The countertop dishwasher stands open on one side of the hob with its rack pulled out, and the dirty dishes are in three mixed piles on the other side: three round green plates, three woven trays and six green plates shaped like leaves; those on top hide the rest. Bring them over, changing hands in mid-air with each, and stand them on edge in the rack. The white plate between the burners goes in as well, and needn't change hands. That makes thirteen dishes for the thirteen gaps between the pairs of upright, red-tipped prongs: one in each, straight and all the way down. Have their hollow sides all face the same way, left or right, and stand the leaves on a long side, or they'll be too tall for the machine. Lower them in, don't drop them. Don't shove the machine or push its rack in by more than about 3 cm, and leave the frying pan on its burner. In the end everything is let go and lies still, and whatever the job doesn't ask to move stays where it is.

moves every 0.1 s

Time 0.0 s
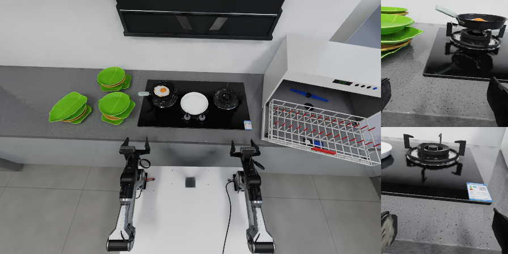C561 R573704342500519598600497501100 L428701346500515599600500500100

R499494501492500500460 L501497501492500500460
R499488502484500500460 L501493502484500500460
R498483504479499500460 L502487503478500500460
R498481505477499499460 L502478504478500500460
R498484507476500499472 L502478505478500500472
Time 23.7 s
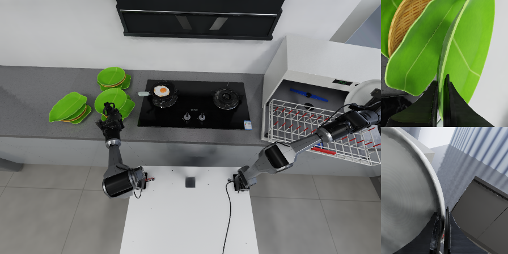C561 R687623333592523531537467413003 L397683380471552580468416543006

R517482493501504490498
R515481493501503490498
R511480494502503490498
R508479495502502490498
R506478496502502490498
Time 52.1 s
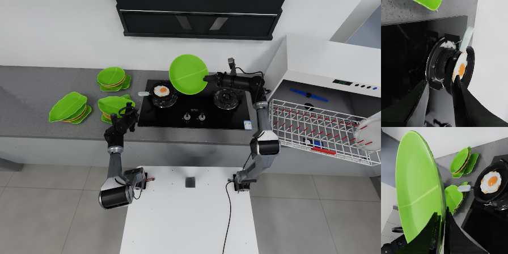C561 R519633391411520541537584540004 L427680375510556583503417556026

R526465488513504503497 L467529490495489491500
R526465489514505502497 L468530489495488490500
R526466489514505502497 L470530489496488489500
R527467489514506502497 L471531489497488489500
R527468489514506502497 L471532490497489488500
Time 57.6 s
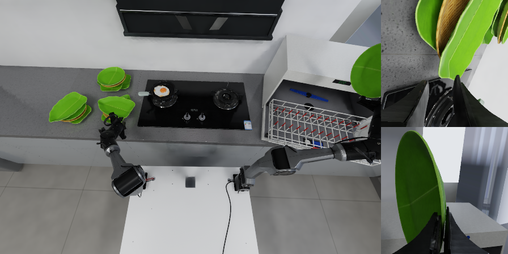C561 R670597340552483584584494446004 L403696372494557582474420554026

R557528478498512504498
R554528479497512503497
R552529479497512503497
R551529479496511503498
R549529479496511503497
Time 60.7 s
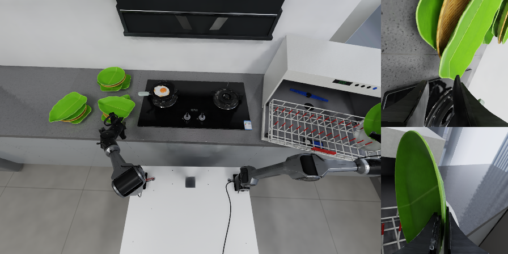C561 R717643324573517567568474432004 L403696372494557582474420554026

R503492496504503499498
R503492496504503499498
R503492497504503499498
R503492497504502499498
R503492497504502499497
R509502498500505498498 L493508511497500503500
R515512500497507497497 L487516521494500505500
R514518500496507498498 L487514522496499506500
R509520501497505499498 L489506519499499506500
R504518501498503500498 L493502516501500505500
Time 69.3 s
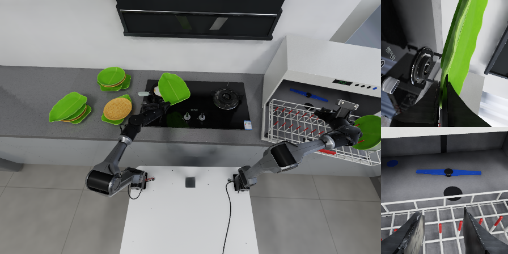C561 R667658362534546582591504459039 L475668381560531574508406533003

R461521525496491515500 L499492499504500502498
R460521524496491515500 L499491499504500502498
R460521523496491515500 L499491499504500501498
R459521522495491515500 L499491499504500501498
R459521521495491514500 L499490499504500501498
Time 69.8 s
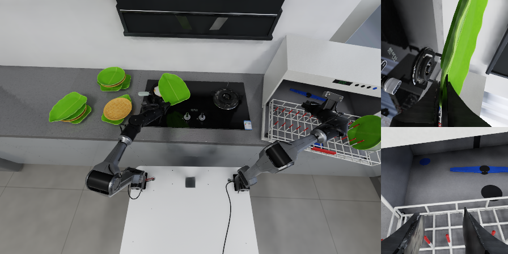C561 R650657372520550584594516468039 L474669381560531573509406532003

R459522520494491514500 L499490499504500501498
R460522520494491514500 L499490499504499501498
R460522519493491515500 L499490499504499501498
R459521518493492515500 L499490499504500500498
R459521516493492514500 L499490499503500500498
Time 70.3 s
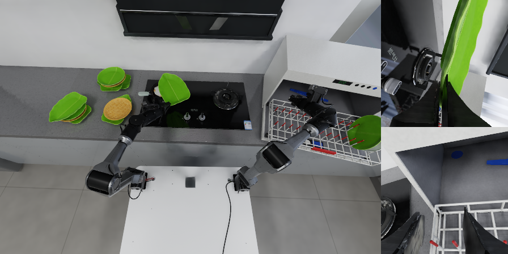C561 R633657381505553585593528477039 L475669381560531574510406532003

R458520516493492513500 L499490499504500500498
R458521515492492513500 L500490499504500500498
R458522514492492514500 L500490499504500501498
R459522513491492514500 L499490499503500501498
R459521512491492513500 L499490499503500501498
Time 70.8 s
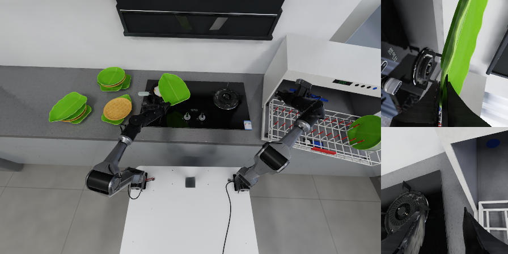C561 R615657387490554583591540485039 L474669381560532574510406533003

R458521512491492513500 L499489499504500500498
R458519511491492512500 L500488499504500500498
R458519510491492512500 L500488499504500500498
R458520509490492511500 L499488499504500500498
R458519508490492511500 L499488499504500500498
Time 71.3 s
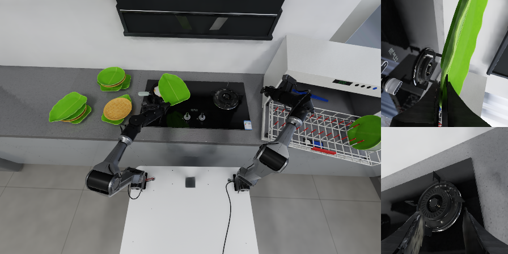C561 R596657392475555579585551491039 L474669381560532574510406533003

R458519508490492511500 L499488499504500500498
R458518507490492510500 L500488499504500500498
R457517506490493510500 L500488499504500500498
R457516505490493509500 L500489499504500500498
R458515505490493509500 L499489499504500500498
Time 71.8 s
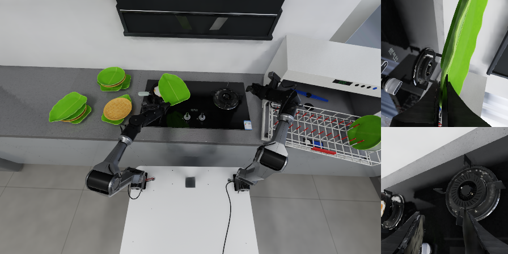C561 R577657394461556573578562495039 L474669381560532574510406533003

R459515505490493509500 L499489499504500500498
R459514505490493508500 L499489499504500500498
R459515504490493508500 L500489499503500500498
R459516505490493508500 L500490499503500500498
R459517505489493508500 L500489499503500500498
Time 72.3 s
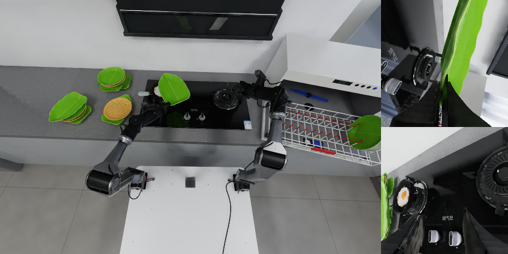C561 R558655393448555565571570498039 L475669381560532574510406533003

R459516505489494508500 L499489499504500500498
R459516505489494508500 L499489499504500500498
R458516505490494508500 L499489499504500500498
R458516504490494508500 L500489499504500500498
R457516503490494507500 L500490499503500500498
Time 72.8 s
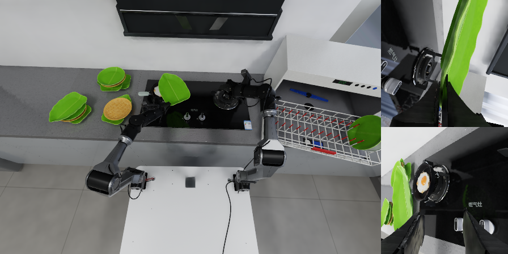C561 R540654392436553556563578497039 L475669381560531574510406532003

R457515502489495507500 L500490499503500500498
R457515502489495507500 L499490499503500500498
R457516501489495507500 L499490499503500500498
R457517501489494506500 L499490499503500500498
R471517504492496503500 L500490499503500500498
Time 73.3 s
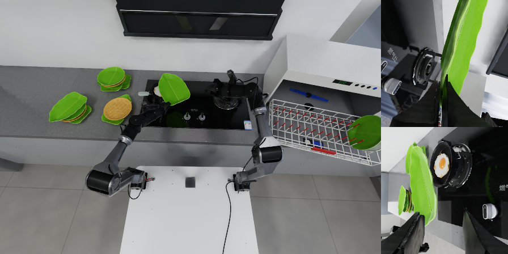C561 R522654389427550546554584494039 L475669381560531574510406532003

R474517504492497503500 L500490499503500500498
R475517503493497502500 L500490499503500500498
R474517503493497502500 L499490499504500500498
R481517504494497501500 L499490499504500501498
R484518506495498500500 L499490499503500501498
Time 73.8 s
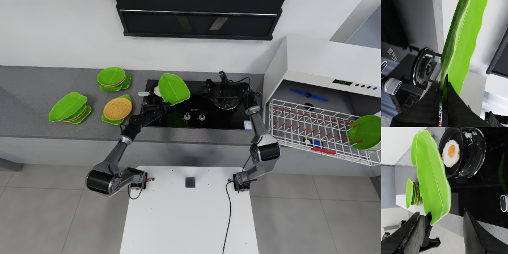C561 R513654388423549541550586491039 L475669381560531574510406532003

R485519507495498500500 L500490499
R485519507495499500500 L499490499503500500498
R486519507496499499500 L499490499503500500498
R488518507496499499500 L500490499503500500498
R490518507496499499500 L500490499503500500498
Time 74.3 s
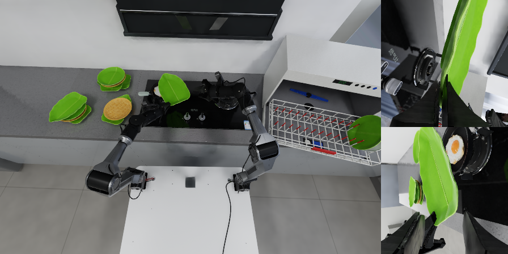C561 R508655388422548540548587489039 L474669381560532574510406532003

R490519507496498498500 L500489499503500499498
R489518507497498498500 L500489499504500499498
R492518507497499498500 L500489499504500500498
R495517507497499498500 L500490499503500500498
R498517507497499498500 L499491499503500500498
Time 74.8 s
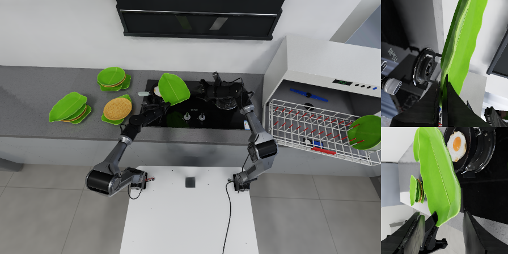C561 R505656388421548538547587489039 L474669381560532574510406532003

R498517506498499498500 L499490499503500500498
R498517506498499498500 L499490499503500500498
R498517506498499497500 L500490499503500500498
R499518506498499497500 L500490499503500500498
R499518506498499497500 L500490499503500500498
R499518506498499497500 L500490499503500500498
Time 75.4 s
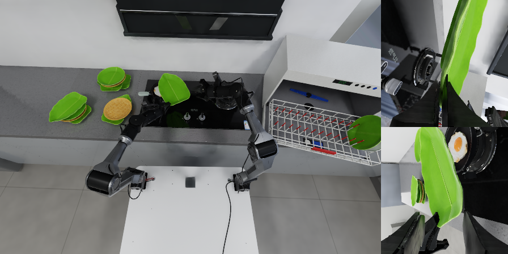C561 R505656388421547539547588489039 L474669381560532574510406532003

R499518506498499497500 L499490499503500500498
R499518505498499497500 L499491499503500499498
R499516505498499497500 L500492499
R499512503498499498500 L500492499
R500508502 L500493498
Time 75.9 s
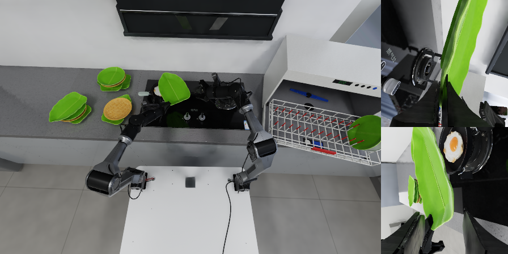C561 R505658389421548538548587488039 L475668381560531574510406532003

R500507501 L500493498
R500507501 L500493498
R500507501 L500493498
R500507501 L499493499
R499507501 L500493498
R499507501 L500493498
R499506500 L500493498
R500504500 L500493499
R500504500 L500493498
R500504500 L500493498
R500504500 L500493499
R500504500 L500493499
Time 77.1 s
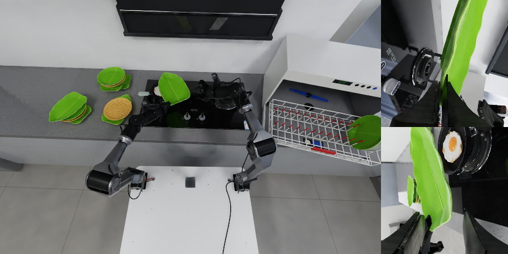C561 R505659389421549537548587487039 L475668381560531574510406532003

R500504500 L499493498
R500503499 L499493499
R500502499 L500493498
R500502499 L500493498
R500502499 L500493498
R500502499 L500493498
R500502499 L500493498
R500502499 L499493499
R500502499 L499493499
L500493498
L500493498
R495509500499502501500 L500493498
R490515500497503502500 L500493498
R490514501498504503500 L500493498
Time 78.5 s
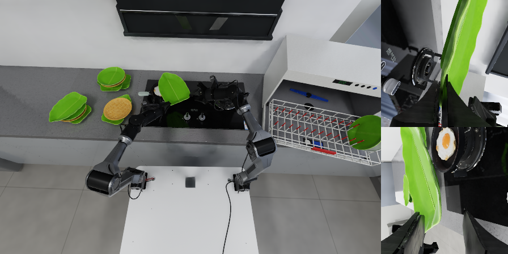C561 R503664389422551536549586485039 L475668381560531574510406532003

R490506503500503503500 L500493498
R489501505501503503500 L500493498
R492498505501502502500 L500493498
R492499505 L500493499
R493499506 L499493499
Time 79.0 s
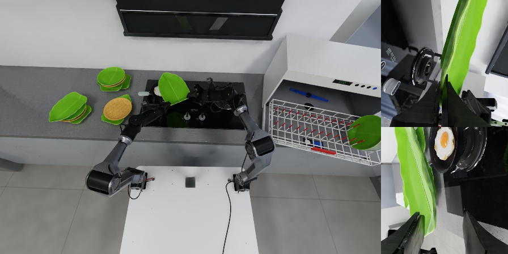C561 R500667390422551537548586484039 L475668381560531574510406531003

R492498506 L499494499
R492497506502502502500 L500494499
R492496506502502502500 L500494498
R493496507502502502500 L500494498
R495495506 L500494498
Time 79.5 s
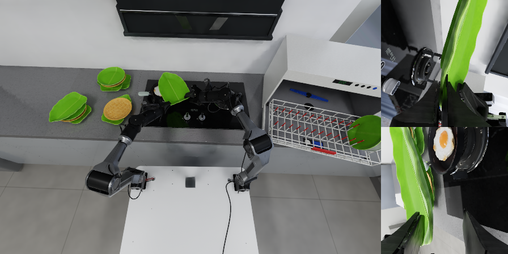C561 R497670391422551537548586483039 L475668381560531574510405531003

R497493505 L500495499
R499491503502502502500 L500495499
R499490503502501502461 L500495499
R499490502502501502461 L500495499
R500491502502502502475 L499495499
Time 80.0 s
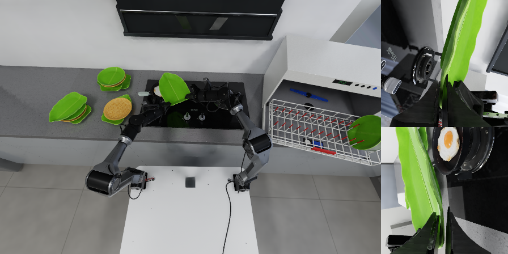C561 R495668391421549537547587485005 L475668381561531573511406531003

R501497501500501501494 L498493500
R502498502 L499493500
R502498502 L499493500
R502498502 L499493500
R502498502 L499494500
R502498502 L499494500
R502498501 L499494500
R502498501 L499493500
R502498501 L499494500
R502498501 L499494500
R501498501 L498494500
R501498501 L498494500
R501498501 L499494500
R501498501 L499494500
R501498501 L499494500
R501498501 L498494500
R501499501 L499494500
R501499501 L499494500502499500534
L499494500502499500534
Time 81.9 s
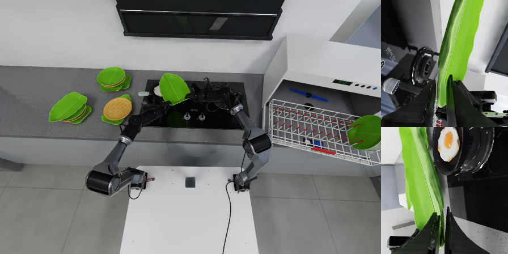C561 R496668392421549537546587483005 L475667381560530574510405530022

L498495500501499500523
R499498499 L499498500
R498498499
R498498498
R498498498
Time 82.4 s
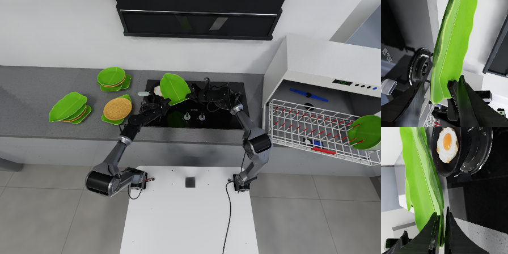C561 R496668392421549538546587483004 L474666381560529575510405530035

R498498499
R498498499
R499498499
R498498498
R498498498
R498498498
R498498498
R498498499
R498498499 L495498493
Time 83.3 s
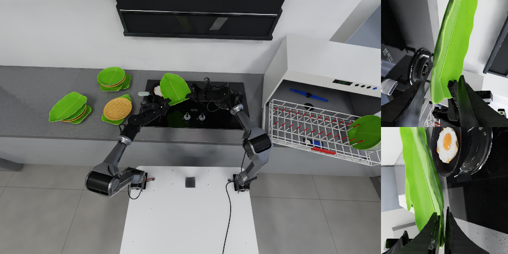C561 R496668392421549538546587483004 L474666381560529575510405530035

R499498499 L489496486
R513495498504500497497 L484494478
R528491497507500495497 L481497474
R540488496509500493497 L476507477496498502491
R544486495510500493497 L471515483494495503491
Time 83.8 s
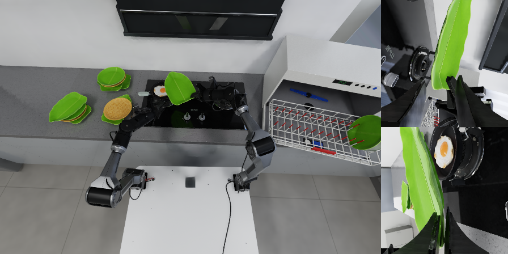C561 R505666392424550541550586488004 L467662372559529576510405528029

R543487494509501493497 L466523494492491503495
R543488494508501493497 L464527502491489503500
R542489494508502493497 L464530508490489503500
R542489494508502493497 L463530510490489502500
R542489494508503493497 L463530510490489502500
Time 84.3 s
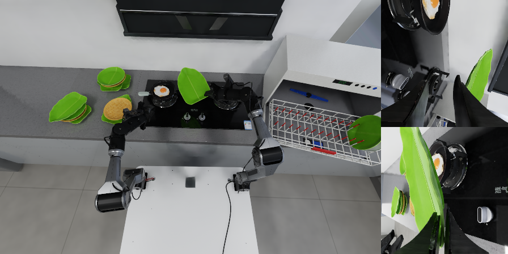C561 R523659389430552550558581497004 L452668372546538580512408537027

R542489495508504494497 L463532511490489502500
R542490494508505493497 L462533511490489502500
R542491494507505493497 L461533511490489502500
R541491494507505493497 L461533509490489501500
R541492494507506493497 L461533507490489501500
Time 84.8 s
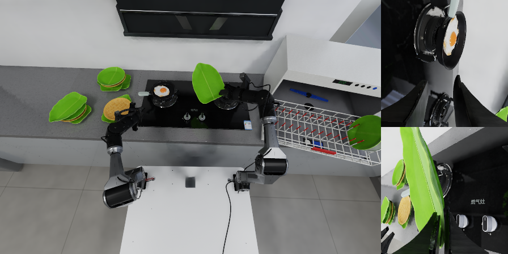C561 R541653386440551561566575502004 L437677375531547583509412546027

R540492494507506493497 L461532505491489501500
R541492494507507493497 L461531503491490500500
R541492493506508492497 L460531502491490500500
R541492493506508492497 L460530500491490500500
R541492492506509492497 L460530498491490500500
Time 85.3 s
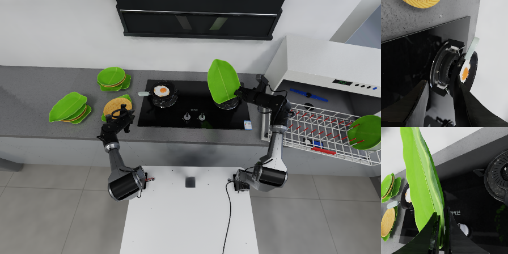C561 R558646381453549573575566503004 L420684376517554582505416554027

R541492493506509491497 L461529496492490500500
R541491492506510491497 L461529494492490499500
R541491492506510491497 L462529493492490499500
R541490492506511490497 L461528492493490499500
R541489492506511490497 L462528491493490499500
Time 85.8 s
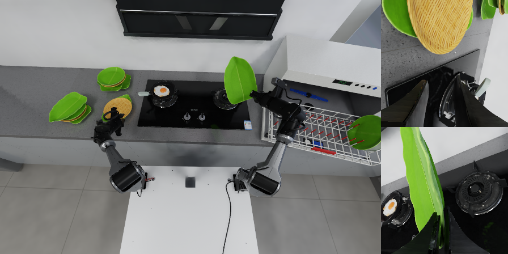C561 R574640374472547583584554498004 L404691374504561579499421561027

R542488491506512489497 L461528491493490500500
R543487490506512489497 L461528492494489500500
R543487490505513488497 L463531497495490500500
R543487490505513488497 L467534502495491500500
R543486490505513488497 L479528502496494499500
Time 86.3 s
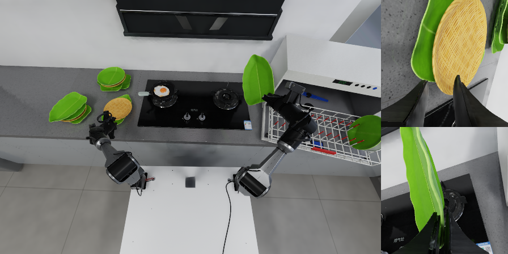C561 R589634365496543590592537487004 L390699373493565576494424565027

R545486489504514488497 L489519501498496498500
R546486489503514488497 L496513499499498498500
R546485489503514488497 L499511498499498498500
R547486489503514488497 L499511498498498497500
R548486488502514488497 L500511498498499497500
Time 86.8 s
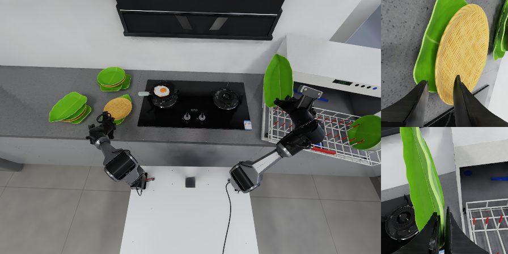C561 R604627356522539589594516470004 L388701374491565575493424565027

R549486488501514489497 L501510498498499497500
R550486487501514489497 L500510498498499497500
R553488487500513490497 L500510498498499497500
R556489487500513490497 L501510498498499497500
R557490486499512491497 L501510498498499497500
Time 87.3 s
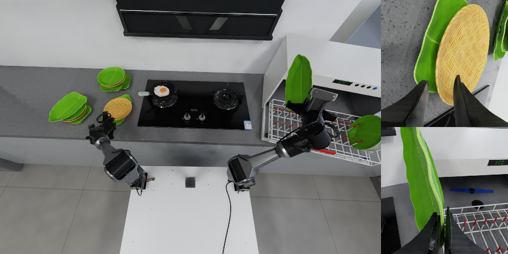C561 R617620347545533583589495454004 L388701374491565575493424565027

R560492486499512492497 L500510499498499497500
R562493485499512493497 L500510499499499497500
R562493484500512493497 L501509499499499497500
R563494483500511494497 L501509499
R563496482500511494497 L501510498498499498500
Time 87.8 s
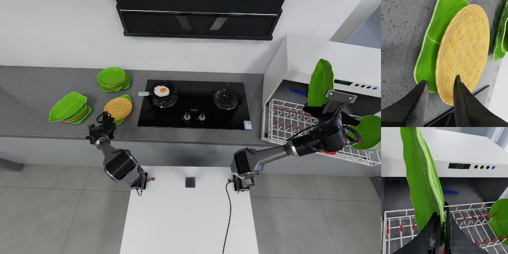C561 R633617340559531574580480444004 L388701374491565575493424565027

R563498481499510495497 L500509498
R564500481499509495497 L500510498498499497500
R562501481499508495497 L501509498499499497500
R561502481499508495497 L501509499
R560504481500507496497 L501509499
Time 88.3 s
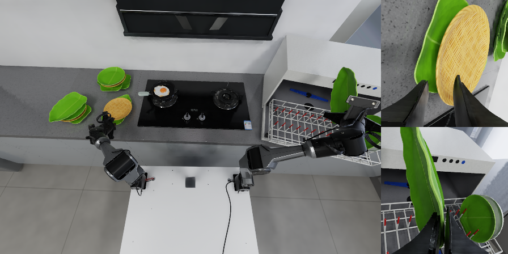C561 R652619332568532566574469440004 L388701374491565575492424565027

R559506481500507497497 L501509499
R558508482500507497497 L501510498
R557510483500506498497 L501510498
R556512484499505498497 L501510498
R555514484499505498497 L501510498498500498500
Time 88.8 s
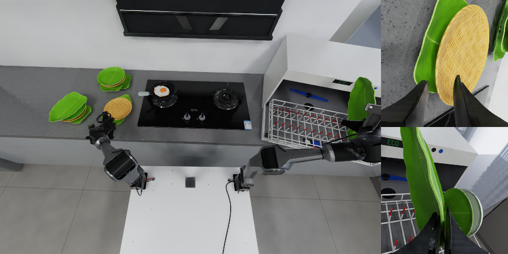C561 R670623325571534561570463439004 L388701374491565575492424565027

R554516485499505498497 L501510498498500497500
R553517486499504498497 L500508499
R551518488499504498497 L501507499
R549520490499503499497 L501506499
R534512493501503499497 L501506499
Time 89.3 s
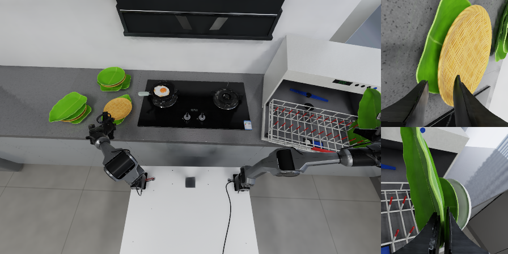C561 R688633321572537559569460440004 L388702373491566575492425565027

R530511494501503499497 L501506499
R528509496501503498497 L501506499
R528508496501503498497 L501506499
R521505497501502498497 L501506499
R518503499 L502505499
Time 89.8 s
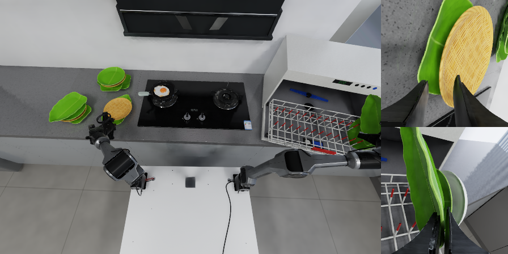C561 R696639319572539557569459441004 L388703373491566574491425566027

R515501501502502498497 L502504499
R515500501502502498497 L502503499
R514499501503502498497 L502502500
R512498501502502498497 L502502500
R511497501502501498497 L502502500
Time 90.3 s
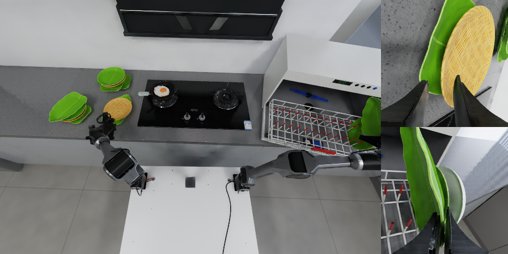C561 R701642319572540557569459441004 L388703373491566574491425566027

R511496501502501498497 L502502500
R510497501503501498497 L502502500
R507497502503501499497 L502502500
R504495502503502498497 L502502500
R503492502503502498497
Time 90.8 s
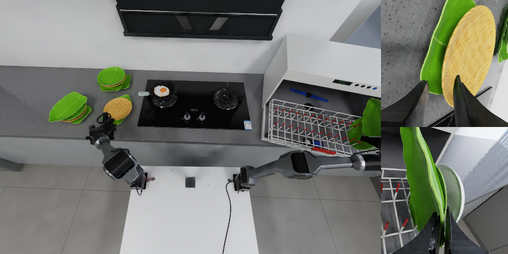C561 R703644319572540557570458441004 L388703373492567574491425566027

R502491501503502498497
R502492501503502498497
R502492501503502498497
R502491501503502498497
R502492501503502498497
R502492501503502498497
R502492501503502498497
R502492501503501498497
R502492501503501498497
R501492501503501499497
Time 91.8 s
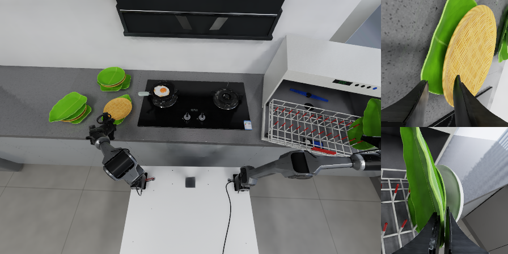C561 R703644319572540557569458441004 L388703373492567574490425566027

R501492502503501499497
R501493502503501499497
R501494502503501499497
R501494501503501499497
R501495501503501499497
R501495501503501499497
R501495501
R501495502
R501495502
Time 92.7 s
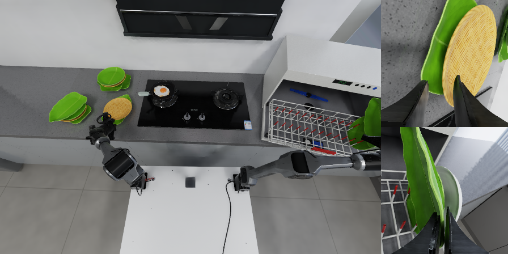C561 R704643319573539557569458441004 L388703373492567574490425566027

R500495501
R500496501
R500496501
R500496502
R500496502
R500496501
R500496501
R500496501
R500496501
R500496501
R500497501
R500497501
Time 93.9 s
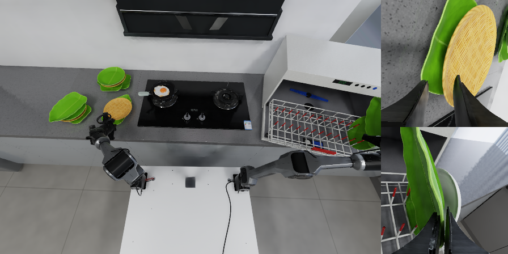C561 R704642319573538557568458440004 L388703373492567574490425566027

hold
hold
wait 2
R502512502499498503497 L496501511
R506525504497496506497 L493503521499500498500
R505529505496497506497 L492504523
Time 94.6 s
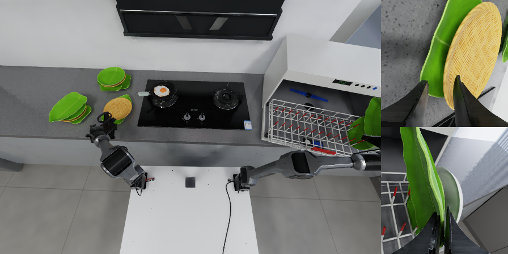C561 R705645319572539557569460440004 L388706376495568573489427568027

R502530505495497505497 L492503520
R498526504495499504497 L494503515
R497522502494500502497 L495503514502499502500
R498519502494500501497 L495502514502499503500
R499519502494500501497 L495502514502500503500
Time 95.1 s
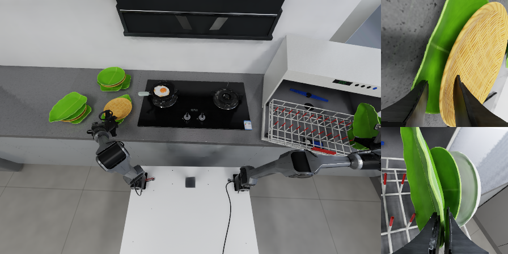C561 R705655322569546556572462442004 L387710381495569573487428568027

R501521502494500503497 L495499510502500503500
R503524501494500504497 L496497506501500503500
R507525501495500508497 L498496503
R512528500496500513497 L498495503
R514527499497500515497 L498494502
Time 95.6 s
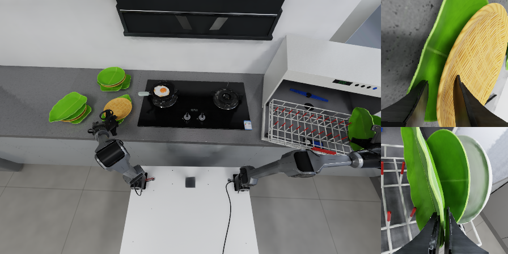C561 R709663322565553554575466443004 L386711383494568573488427567027

R511524499497499515497 L498495502
R504516499497499511497 L498494502501500502473
R499509498497499506497 L498494502501500502473
R497504498497499503497 L498494502501500502487
R496501498 L499496501501500502492
